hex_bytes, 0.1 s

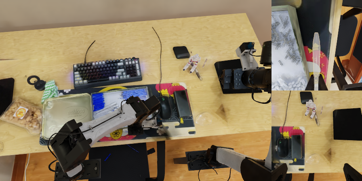R 361 577 295, -3 88 47, 100 -1 7, 95. L -15 813 149, -5 99 -11, 5 -11 -99, 8. Camera 1214, -1 92 39, 100 1 0

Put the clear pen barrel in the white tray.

8008008008008008000008027467E87FC8197DCF6F
